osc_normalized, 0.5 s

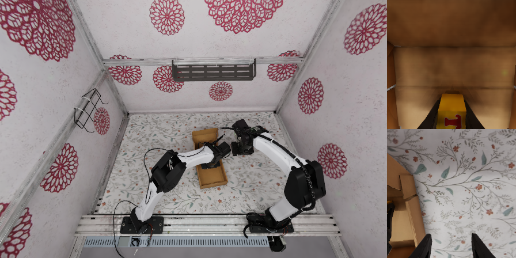R 321 -188 133, 24 1 -97, 6 -100 1, 49. L 308 -29 20, 29 7 -95, 15 -99 -2, 26. Camera -126 41 891, 63 1 -78, -1 -100 -2

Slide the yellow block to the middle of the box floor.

[0.000, 0.000, 0.001, -0.003, 0.000, 0.001, -0.07, -0.171, -0.014, 0.024, 0.001, 0.004, 0.002, 0.56]
